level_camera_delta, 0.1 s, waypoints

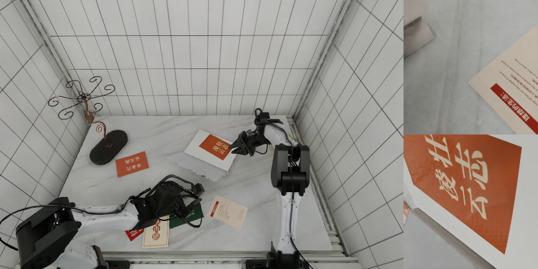R 135 798 584, -74 66 10, 55 69 -47, 24. L -18 784 341, 71 56 42, 42 15 -90, 9. Camera 876, 0 76 65, 100 0 0

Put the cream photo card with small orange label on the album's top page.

R512499494496499490501 L500500500500500500501
